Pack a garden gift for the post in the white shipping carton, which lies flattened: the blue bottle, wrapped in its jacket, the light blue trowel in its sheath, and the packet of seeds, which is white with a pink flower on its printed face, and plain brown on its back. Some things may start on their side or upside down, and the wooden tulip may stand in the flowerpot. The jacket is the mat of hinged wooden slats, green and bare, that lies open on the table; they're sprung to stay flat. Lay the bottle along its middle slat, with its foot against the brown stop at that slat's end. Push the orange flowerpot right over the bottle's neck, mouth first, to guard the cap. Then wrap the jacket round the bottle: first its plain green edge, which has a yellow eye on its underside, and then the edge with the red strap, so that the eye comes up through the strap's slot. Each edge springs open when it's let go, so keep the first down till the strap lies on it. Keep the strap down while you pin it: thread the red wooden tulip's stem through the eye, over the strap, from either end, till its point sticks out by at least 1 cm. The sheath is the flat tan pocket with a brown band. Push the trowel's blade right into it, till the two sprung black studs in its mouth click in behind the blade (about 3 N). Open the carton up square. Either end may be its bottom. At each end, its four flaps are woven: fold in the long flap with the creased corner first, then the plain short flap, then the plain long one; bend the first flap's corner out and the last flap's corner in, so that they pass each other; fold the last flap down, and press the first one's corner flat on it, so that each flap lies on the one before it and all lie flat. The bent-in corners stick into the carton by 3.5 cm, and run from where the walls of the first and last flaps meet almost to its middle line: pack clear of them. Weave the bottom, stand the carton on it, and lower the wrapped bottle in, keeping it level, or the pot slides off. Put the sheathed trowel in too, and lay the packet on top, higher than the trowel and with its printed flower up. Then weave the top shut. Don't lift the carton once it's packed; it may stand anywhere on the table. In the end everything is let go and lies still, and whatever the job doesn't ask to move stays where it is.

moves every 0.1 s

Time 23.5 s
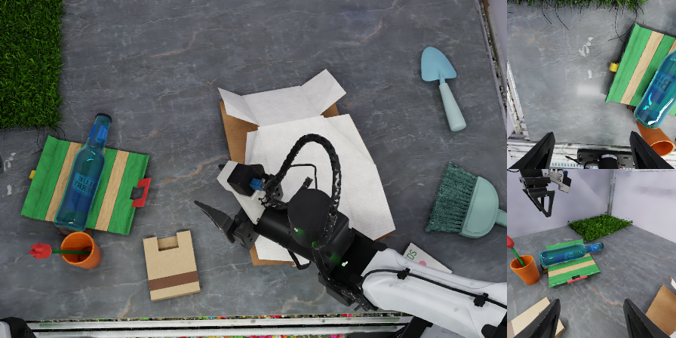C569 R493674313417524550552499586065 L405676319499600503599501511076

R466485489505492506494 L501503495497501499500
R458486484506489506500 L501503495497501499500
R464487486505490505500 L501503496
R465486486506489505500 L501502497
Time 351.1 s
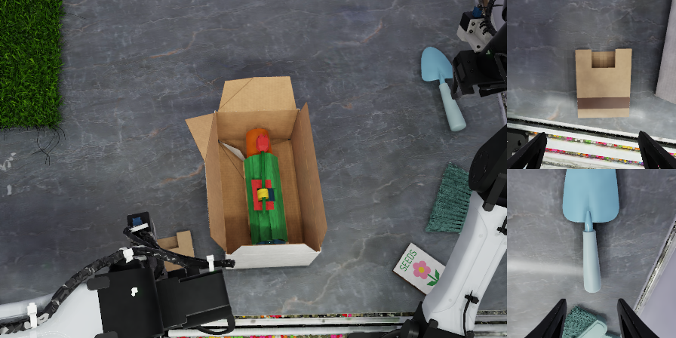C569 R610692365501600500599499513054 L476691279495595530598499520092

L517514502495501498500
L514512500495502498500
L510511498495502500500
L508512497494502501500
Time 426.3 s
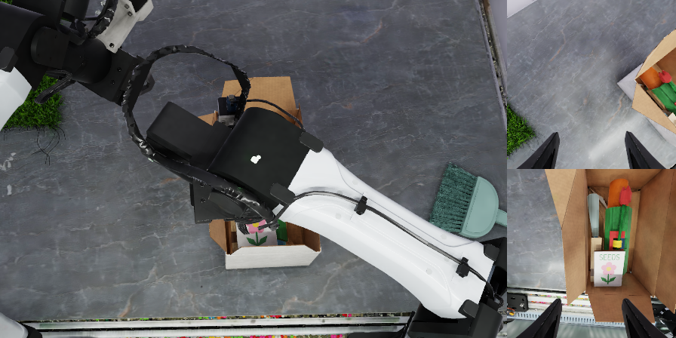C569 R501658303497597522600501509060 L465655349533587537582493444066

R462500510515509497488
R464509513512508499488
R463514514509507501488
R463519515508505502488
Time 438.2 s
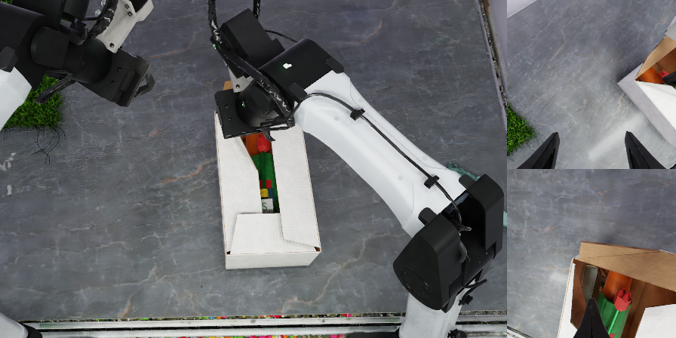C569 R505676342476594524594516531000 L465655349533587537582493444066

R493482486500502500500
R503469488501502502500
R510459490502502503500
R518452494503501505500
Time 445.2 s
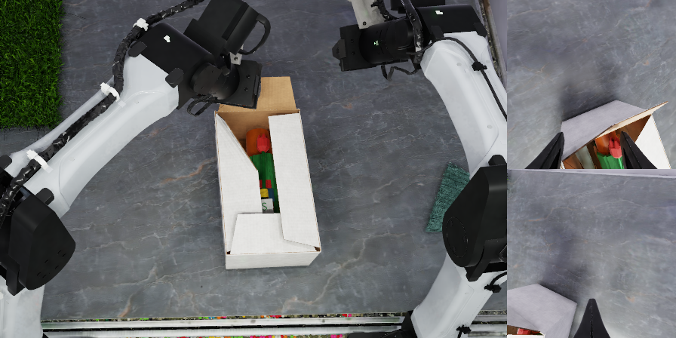C569 R545673374458581541589529534000 L505673355532587537594475478056

L506495491494478488500
L507497489493479487500
L508498487492479487500
L510499486492480487500
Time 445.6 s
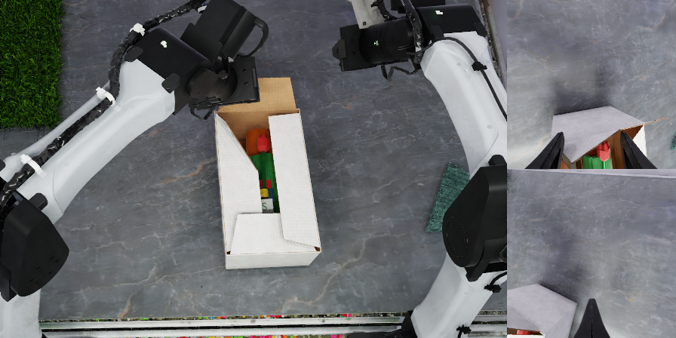C569 R545673374458581541589529534000 L504673355531586540594465502056

L512501486491480487500
L513502485491480487500
L516505488491483488490
L518507491492486490490
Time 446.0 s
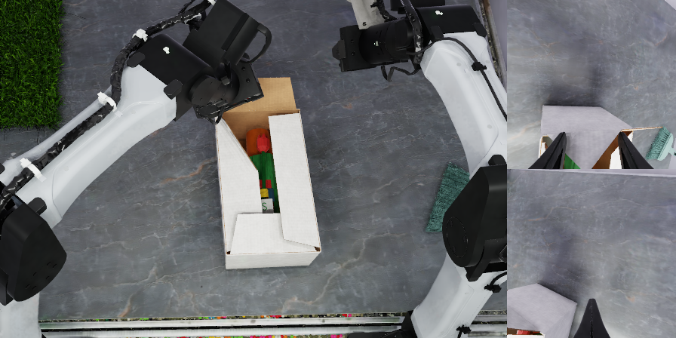C569 R545673374458581541589529534000 L506673354531586540587457524050

L518507494494489492495
L518509496494491493500
L517510497495494495500
L514510495496498497500
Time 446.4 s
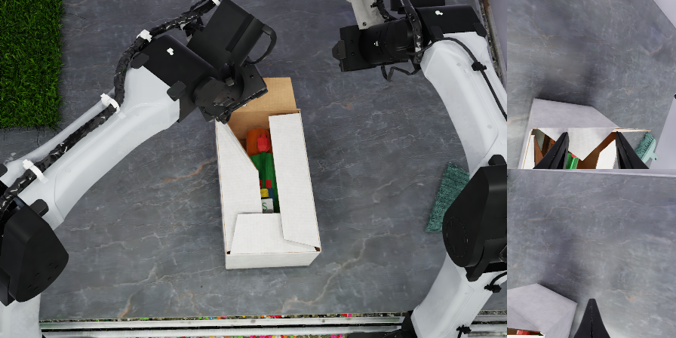C569 R545673374458581541589529534000 L507672353532585541581453534047

L509512492495501499500
L506512490495502500500
L506512490495503500500
L506512490495503500500
L506512490495503500500
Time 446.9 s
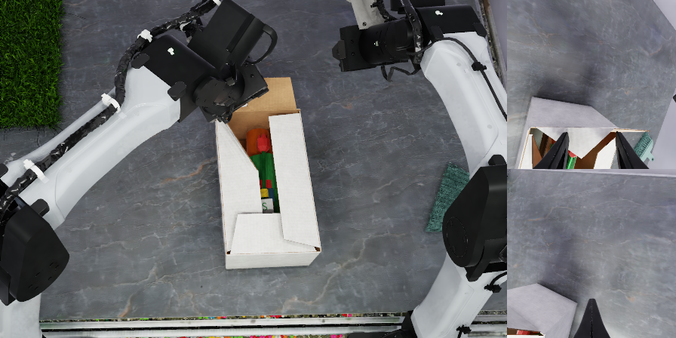C569 R545673374458581541589529534000 L508672353532585541580452536047

L506512491496503500500
L506512491496503500500
L506512491496503500500
L506512491496503500500
L506512491496503500500
L506512491496503500500
L505511492496503501500
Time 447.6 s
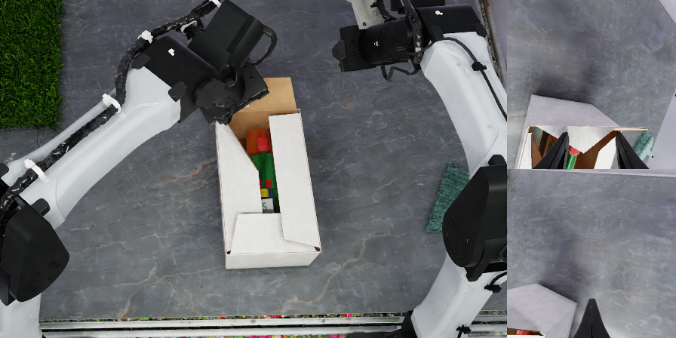C569 R545673374458581541589529534000 L508673353533586539580452536047

L504509494497502501500
L503507496
L501507498
L500507499
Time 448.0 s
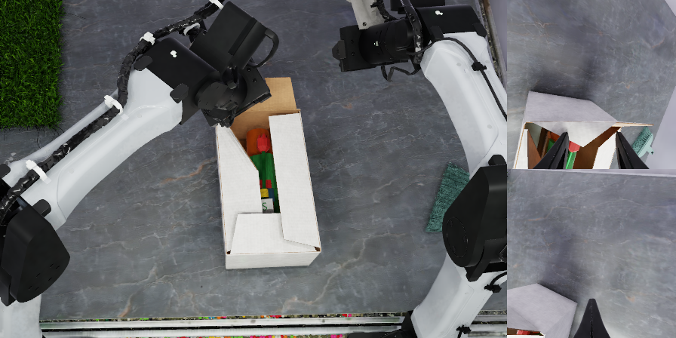C569 R545673374458581541589529534000 L509673351535586537580452536047

L500507499
L500507499
L500507499
L500507499
L499506500
L499504500
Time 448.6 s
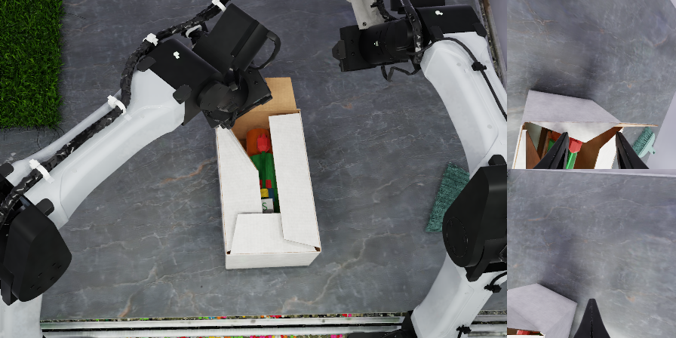C569 R545673374458581541589529534000 L510674351534587537581453536047

L498503500
L499502501
L499502500
L499502501
L499502501
L499502501
L499502501
L499502501
L499502501
L499502501
R486496499502501500500 L494489497
R471491498504501500500 L490476492501500500500
R462487498505501499500 L487465489
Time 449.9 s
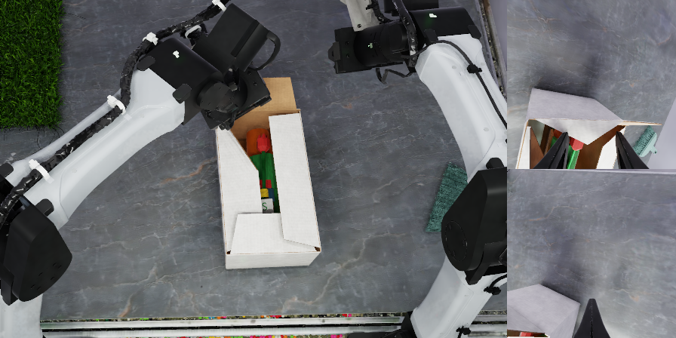C569 R543673373459581541590529533000 L509675350533587535581454536047

R457496498503501499500 L484461490504501500500
R462508500501502499500 L482457492506502501500
R467519501498503499500 L480455494508503502500
R477521503498503499500 L483459497508503502500
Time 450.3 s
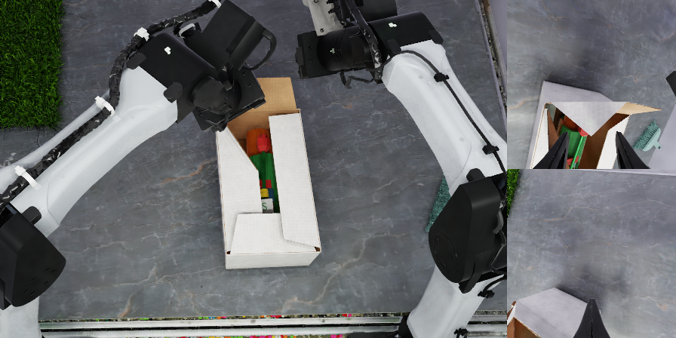C569 R528672370458581541589528535000 L506670347531589533584458535047

R482525508498503499500 L473467494508506505506
R486531513498503499500 L461475490508509508506
R487536515498502499500 L452480487507511511500
R487530516499501499500 L447479486507512510500
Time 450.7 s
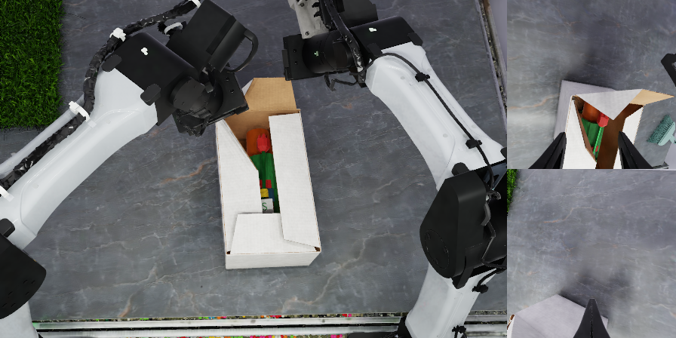C569 R524675371458581542590529534000 L499669343528591532588463529052

R487521517501501500500 L448477486507513508500
R488512519503501500500 L451477484507514506500
R490504505502500500500 L452476484507513505506
R492498491500500499500 L454476484507513504506
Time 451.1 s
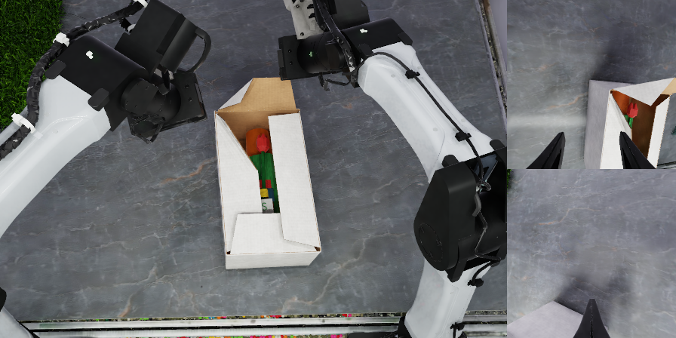C569 R523679373460581542590528532000 L482666339523592531594470518056

R493494478498499499500 L453477484507512505500
R493494478 L466481488506510503500
R492491478 L466482488506510504500
R492491480 L464483487506510504500
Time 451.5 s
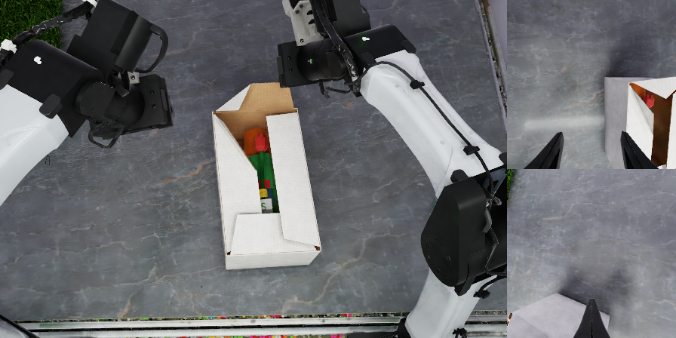C569 R523677368460582542591527532000 L472663337522592532596474511058

R492492478 L455483484506510505500
R493494482 L465482487506508503500
R492493482 L466481486507509504500
R493492482 L465483485507511504500
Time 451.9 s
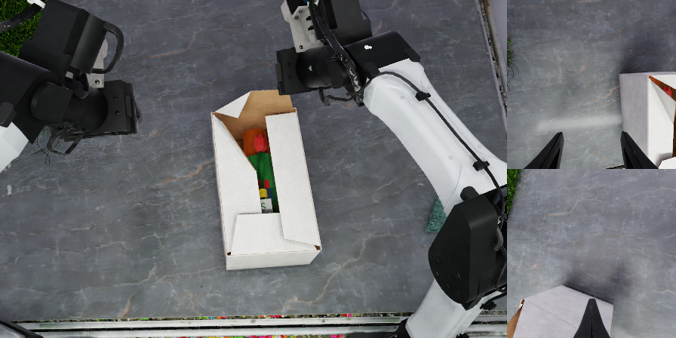C569 R522673363460582542590528533000 L460661333519592533598478503058

R494491479 L457485483506512506500
R496494484 L466485487506509504500
R497495486500500500500 L468484486507511505500
R496497487501501500500 L466485484506513506500
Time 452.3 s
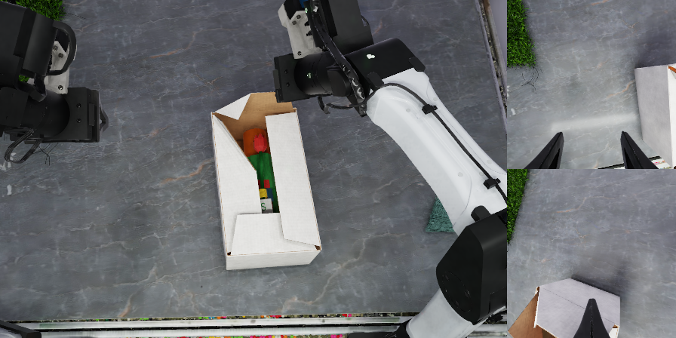C569 R520670358459581542590529533000 L448659331517593534599483496058

R496497486503501501500 L459485482506514507500
R495497480503500501500 L455484483508516512500
R496498476 L458485482509520516500
R496504474 L475487490509518513500
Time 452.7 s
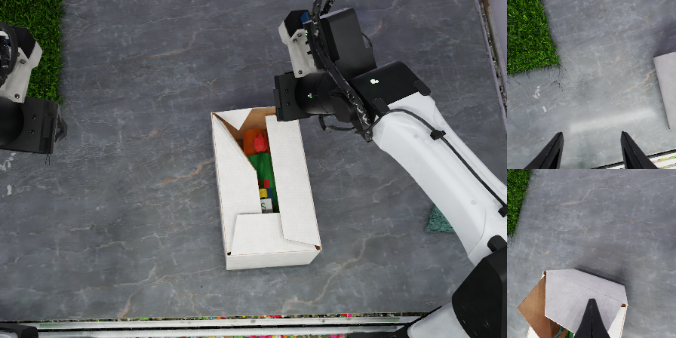C569 R520670351458580542590529534000 L437656328513592536599491486058

R497511475 L488488499508513508500
R497517480 L496490502507508504500
R497520484 L497491502506504503500
R497521490 L497491502506502502500
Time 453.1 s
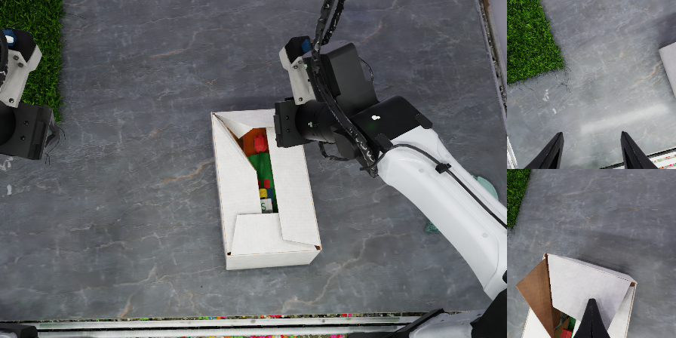C569 R520674342458579545590529534000 L434655327511592537597498476058

R496525489 L497491502506501501500
R502508487498499500500 L497491502506501501500
R507490484497498500500 L497491502505501501500
R509479485497497501500 L497491502505501501500
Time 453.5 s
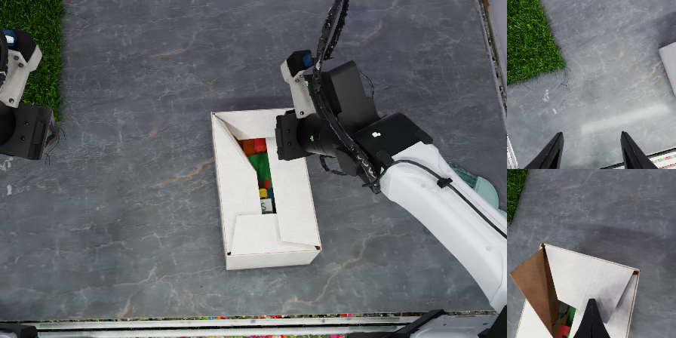C569 R521675338457579544589529534000 L434655327511592537597498476058

R496474483498499500500 L497491502506501501500
R481472484 L497491502506501501500
R478477487499501498500 L497491502505501501500
R470489489498502497500 L497491502505501501500
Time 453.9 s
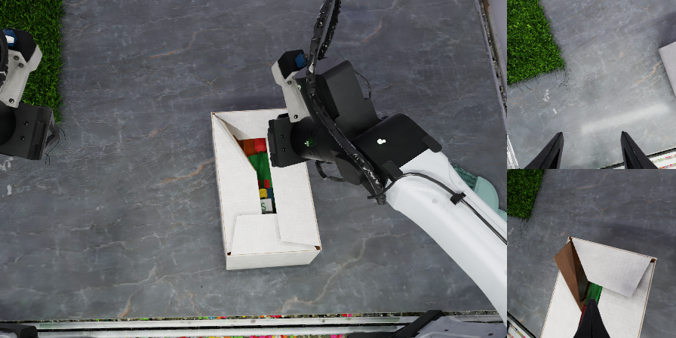C569 R516667332455579542588531537000 L434655327511592537597498476058

R468500494497504496500 L497491502506501501500
R467507497496504495500 L497491502505501501500
R463510503497504497500 L497491502505501501500
R462506507500504499500 L497491502505501501500
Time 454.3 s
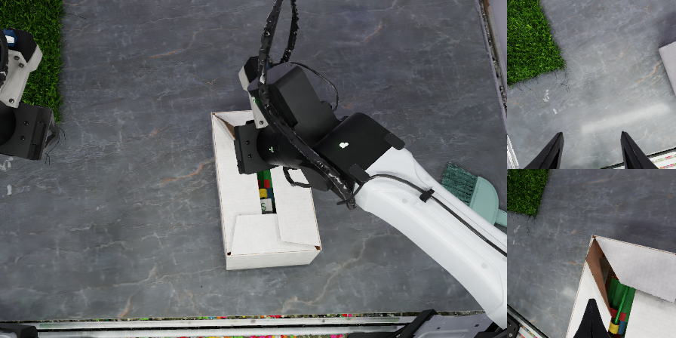C569 R506667329457581540588530536000 L434655327511592537597498476058

R458501510502504501500 L497491502505500501500
R465514512502503500500 L497491502506500501500
R474528515501503499500 L497491502505500501500
R486530515500504498500 L498491502505500501500
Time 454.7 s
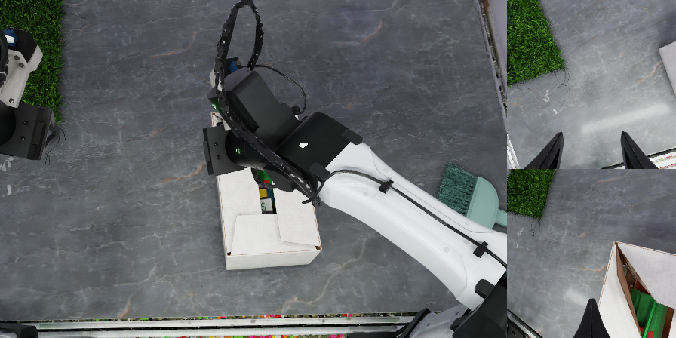C569 R495671330457581540589530535000 L434655327511592537597498475058

R490528515500502498500 L498491502505500501500
R490523514 L498491502505500501500
R504511516500500500500 L497491502505500501500
R519502516499499500500 L497491502505500500500
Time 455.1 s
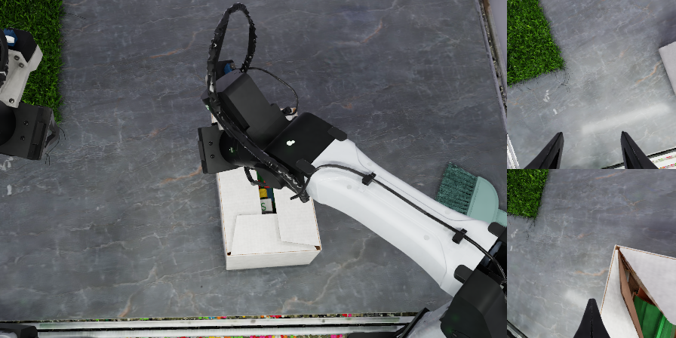C569 R495675333458581540589530534000 L434655327511592537597498475058

R526496521500499500500 L498491502505500500500
R528490523502498500500 L498491502505500501500
R523495520503497501500 L497491502505500501500
R519501519504496502500 L497491502505500501500
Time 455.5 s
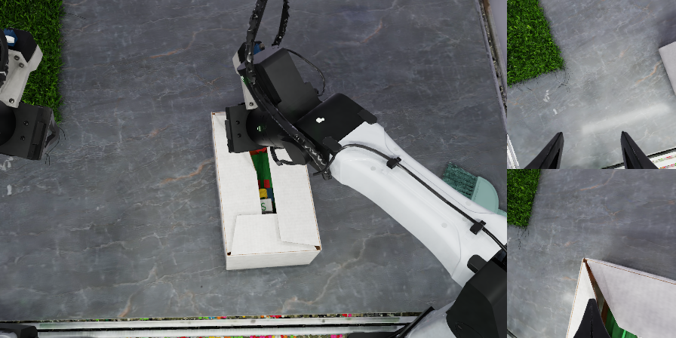C569 R504673340458581541590531532000 L434655327511592537597498475058

R511504514504496501500 L498491502505500501500
R507508511498497494500 L498491502505500501500
R504507510494498488500 L498491502505500501500
R503508508488499482500 L497491502505500500500
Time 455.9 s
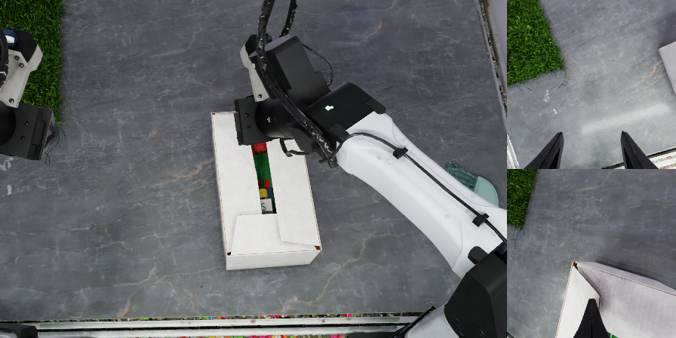C569 R506673343459583539590529533000 L434655327511592537597498475058

R504514504484499477500 L497491502505500500500
R508520496480500474500 L498491502505500500500
R511522490478501473500 L498492502505500501500
R513523485479500475500 L497492501505500501500
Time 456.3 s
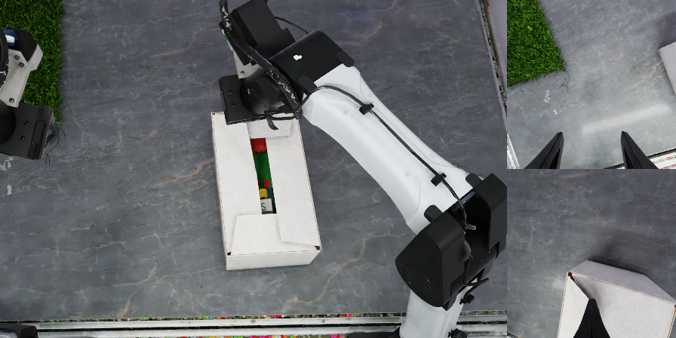C569 R505672347473592529594518529000 L434655327511592537597498475058

R514523485481500477500 L497492501505500501500
R514523487487500485500 L498492501504500500500
R511521491493500492500 L498492500504500500500
R508521493496500495500 L498492500504500500500
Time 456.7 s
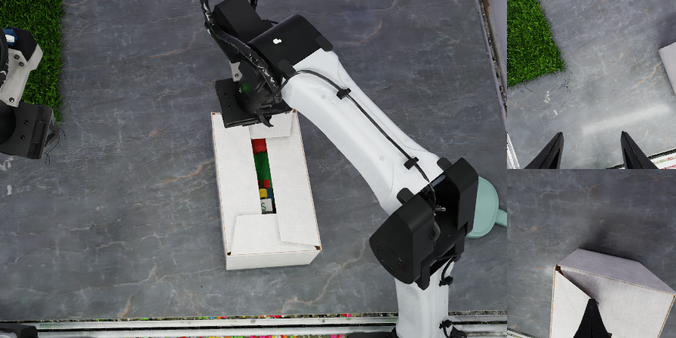C569 R507677344486597517596509528000 L434655327511592538597498475058

R506519496498500497500 L497492500504500501500
R503514499 L497492500504500501500
R503512500 L497492500504500500500
R503511500498500497500 L498492500504500500500
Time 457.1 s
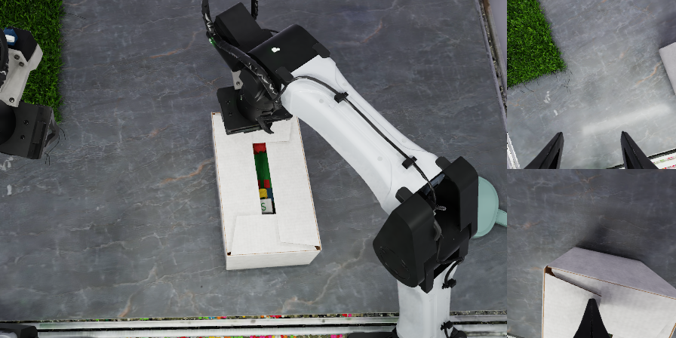C569 R507680343486598517596509528000 L434655327511592538597498475058

R503512499497499496500 L498492500504500500500
R503511499497499496500 L498492500504500500500
R503510499497500496500 L498492500504500500500
R503510499497500496500 L498492500504500500500
R503510499497500496500 L497492500504500500500
R503510499497499496500 L498493500504500500500
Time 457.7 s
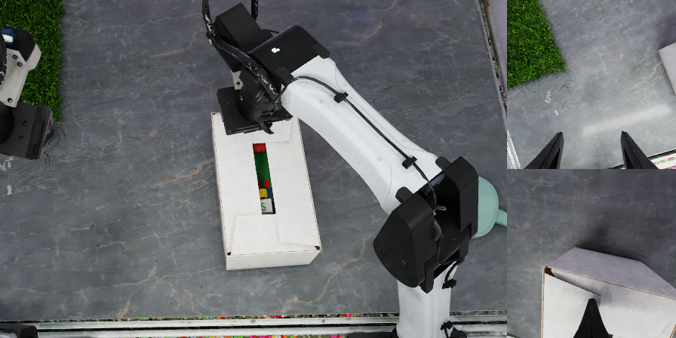C569 R507680343486598517596509528000 L434654327511591539597499475058

R503511499497500496500 L498495501503500500500
R503510499497500496500 L500497501
R503510500497500496500 L500498501
R503510500497500496500 L500498501
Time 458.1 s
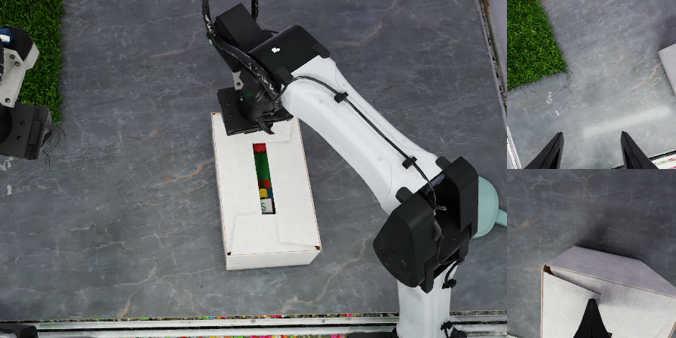C569 R508680343486598516596509528000 L434654327511591540597499475058

R502510500497500497500 L500498501
R502510501498500497500 L499498501
R501510501498500497500 L499498501
R501510500498499497500
R501510501498499497500
R502510501498500497500
R502510501498500497500
R500500499497500496500
R499489497496500495500
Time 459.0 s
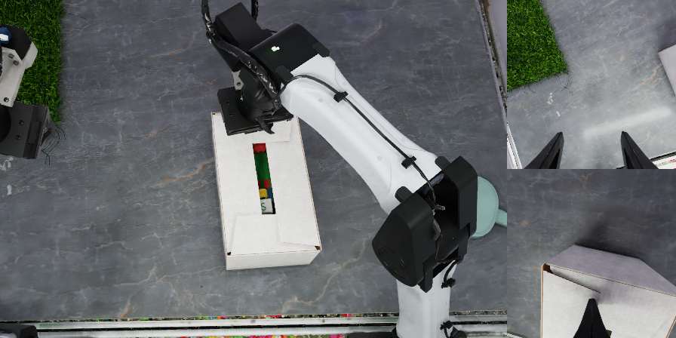C569 R508679343487598516596508527000 L433653327511591541597499475058

R499478497496500495500
R501473495496500496500
R518480490498500495525
R533489488501500495525
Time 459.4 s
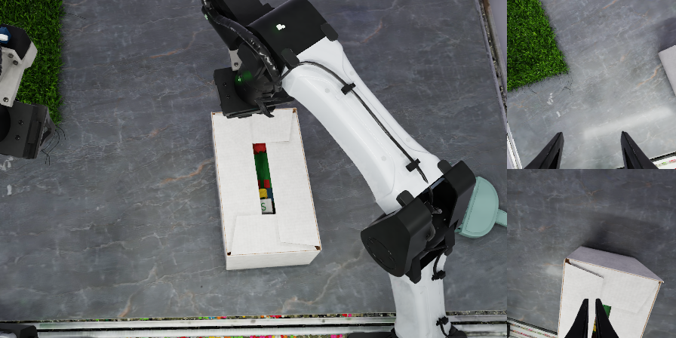C569 R506669344486597518596509528010 L433653327511591541597500475058

R545493487503500496515
R538486495507500499500
R533478500510499503514
R531481496508497504514
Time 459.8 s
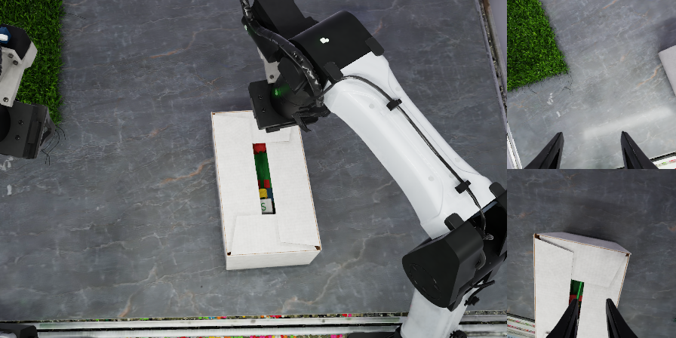C569 R519667339489598518596506526030 L433653327511591541597500475058

R529488492505497503507
R532489490503497502512
R533488489503497502512
R536490486502497501507
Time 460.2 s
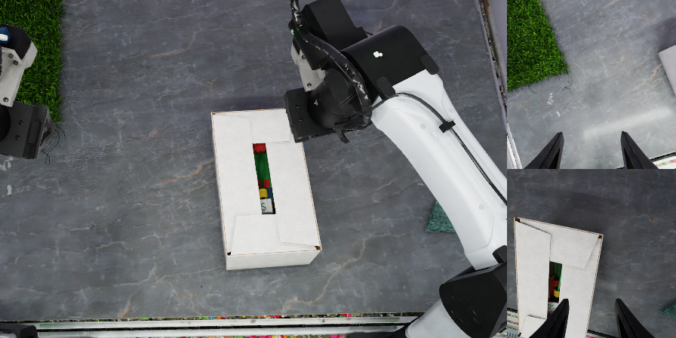C569 R532663334488597521596506526049 L433653327511591541597500475058

R526492490501497500500
R525492489501497500500
R528493486500496500500
R537494481499497499500
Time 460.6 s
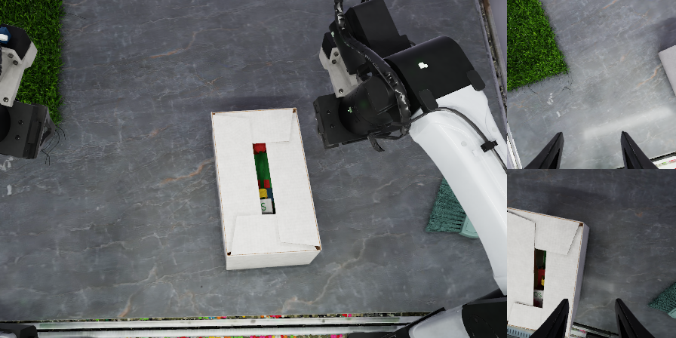C569 R542660331487597523596506526049 L433653327511591541597500475058

R541489481501497500500
R540488481502496500500
R536490482501496500500
R531493484501496500500
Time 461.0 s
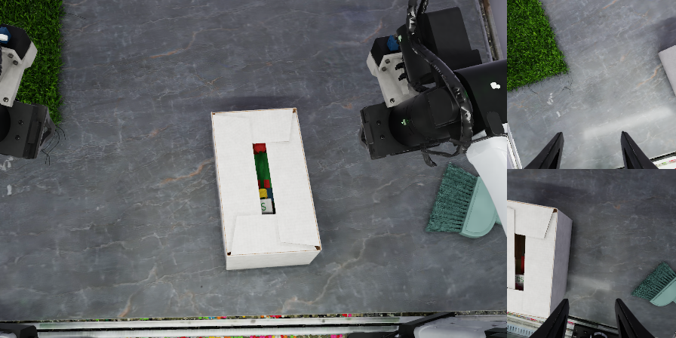C569 R555655326488596527597505525049 L433653327511591541597500475058

R524496486501495500500
R519498488501495501500
R515498490501495501500
R512498492500496501500
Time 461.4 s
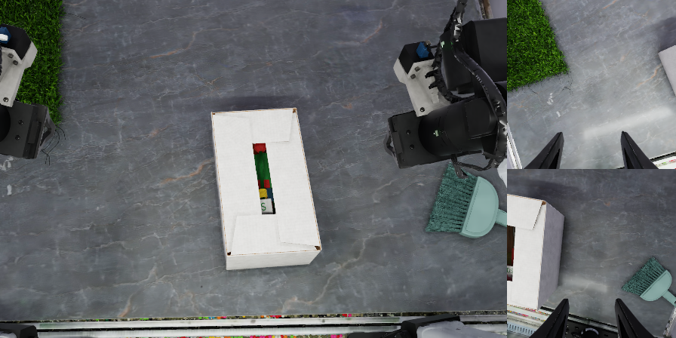C569 R562654324487595529596505526049 L433653327511591541597500475058

R509499493500496501500
R507500494500496501500
R504500495499497501500
R502500499500497500500
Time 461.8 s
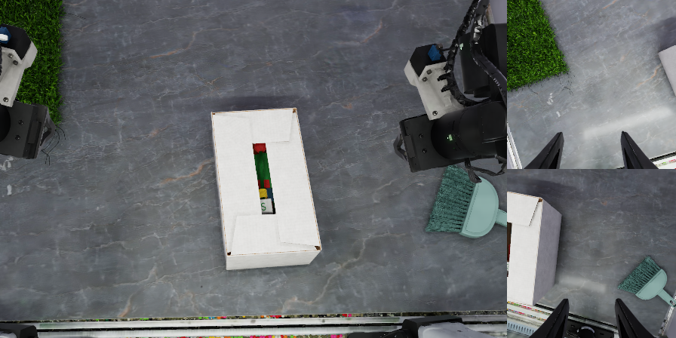C569 R565653322487594530596505528049 L433653327511591541597500475058

R499500503
R499500506501499500500
R499500507
R499499507
R499499507
R499500507
R499500507
R499499507
R499500507
R499499507
R499500507
R499499507
R499500507
R499500507
R499500507
R499499507
R499499507
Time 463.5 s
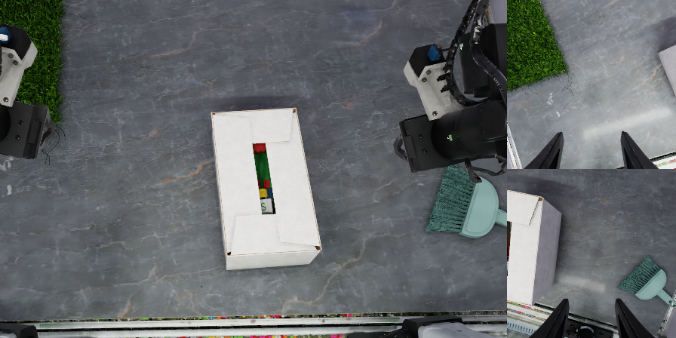C569 R565653322487595530596504528049 L433653327511591541597499475058

R499499507
R499498506
R499498506
R499498506
R500498506
R500498506
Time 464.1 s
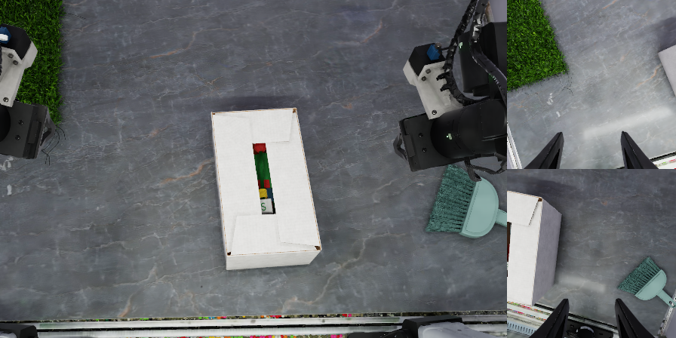C569 R565653323487595530596504528049 L433653327511591541597499475058

R500499505
R500499504
R500499504
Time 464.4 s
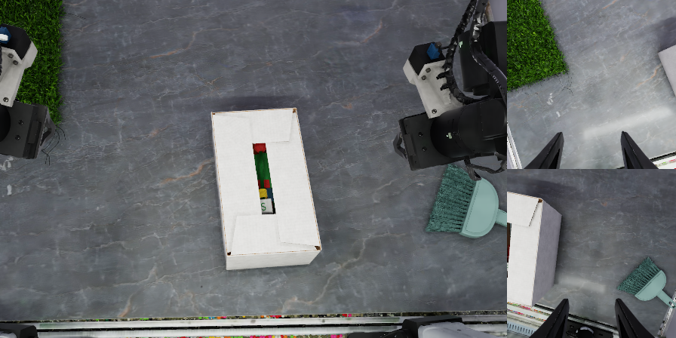C569 R565653323487594530596504528049 L433653327511591541597499475058

done
